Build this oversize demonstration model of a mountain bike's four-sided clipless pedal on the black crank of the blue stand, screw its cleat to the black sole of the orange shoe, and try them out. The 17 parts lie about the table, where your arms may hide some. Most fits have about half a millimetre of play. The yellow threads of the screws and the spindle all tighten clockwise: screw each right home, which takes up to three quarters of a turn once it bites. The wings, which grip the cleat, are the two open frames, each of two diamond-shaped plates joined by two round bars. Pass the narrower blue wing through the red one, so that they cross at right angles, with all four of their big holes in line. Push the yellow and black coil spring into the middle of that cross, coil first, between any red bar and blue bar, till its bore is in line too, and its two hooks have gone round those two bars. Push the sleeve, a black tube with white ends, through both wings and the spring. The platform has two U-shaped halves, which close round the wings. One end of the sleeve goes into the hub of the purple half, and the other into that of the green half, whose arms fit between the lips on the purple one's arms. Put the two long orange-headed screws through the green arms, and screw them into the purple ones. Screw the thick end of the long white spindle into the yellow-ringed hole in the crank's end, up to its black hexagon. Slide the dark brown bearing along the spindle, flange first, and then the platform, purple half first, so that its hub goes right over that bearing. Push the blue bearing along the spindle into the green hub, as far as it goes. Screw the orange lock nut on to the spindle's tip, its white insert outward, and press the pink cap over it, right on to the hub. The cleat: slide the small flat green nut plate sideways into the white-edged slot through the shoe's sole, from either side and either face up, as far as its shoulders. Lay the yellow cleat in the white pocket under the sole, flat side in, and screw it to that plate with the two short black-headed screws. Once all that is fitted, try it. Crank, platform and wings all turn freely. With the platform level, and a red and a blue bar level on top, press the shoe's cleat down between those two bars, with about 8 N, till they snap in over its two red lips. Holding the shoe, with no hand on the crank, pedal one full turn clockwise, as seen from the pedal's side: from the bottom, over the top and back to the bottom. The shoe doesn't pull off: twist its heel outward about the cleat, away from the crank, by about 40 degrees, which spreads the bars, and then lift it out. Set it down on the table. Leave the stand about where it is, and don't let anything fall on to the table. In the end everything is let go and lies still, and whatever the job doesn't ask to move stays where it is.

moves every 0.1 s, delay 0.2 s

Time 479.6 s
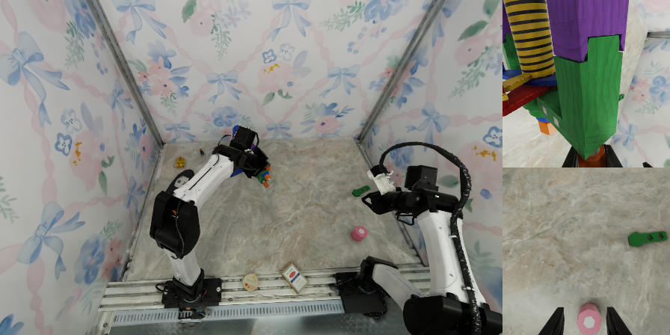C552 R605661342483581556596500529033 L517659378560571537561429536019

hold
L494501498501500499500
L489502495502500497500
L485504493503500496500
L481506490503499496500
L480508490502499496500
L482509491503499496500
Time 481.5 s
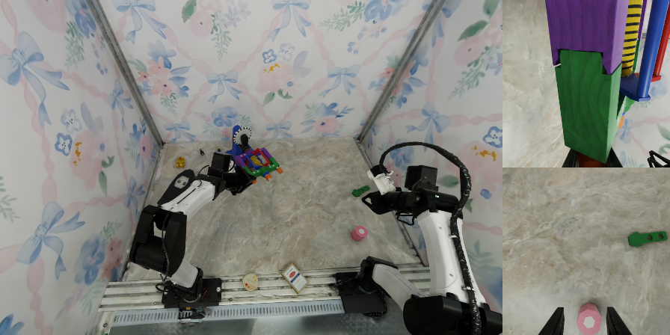C552 R605661342483581556596500529033 L503674371570558542549418531019

L500495496505500494500
L499497496504500494500
L500496496504500495500
L501493496503500496500
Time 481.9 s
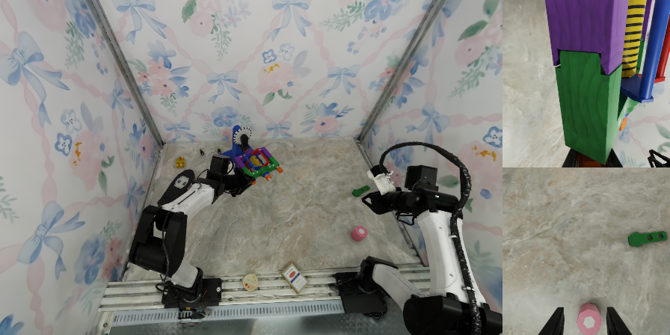C552 R605661342483581556596500529033 L503675371571555544547416529019

L501491497503500497500
L501491497502500497500
L501491497502500497500
L501491496502500498500
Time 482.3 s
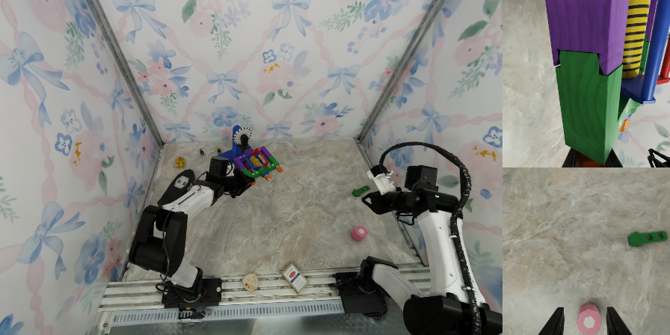C552 R605661342483581556596500529033 L503676371572553544546416528019

L501492497502500498500
L501494497
L501498497
L501502497
